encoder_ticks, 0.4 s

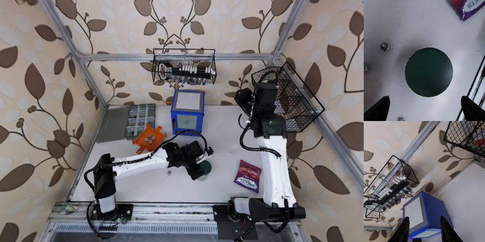R joints 0 76 102 -47 1 47, 378 -306 440, 93 0 -36, -27 -68 -68, 40. L joints -68 108 94 -49 -1 -1, 187 -121 147, 19 -41 -89, -91 -42 0, 94. Camera -127 -61 895, 63 2 -78, 1 -100 -2
2053,2918,3210,1516,2057,2579,40,1280,3275,3114,1486,2033,2033,94

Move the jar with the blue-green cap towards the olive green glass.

2053,2918,3210,1516,2057,2579,40,1278,3285,3137,1488,2038,2042,94
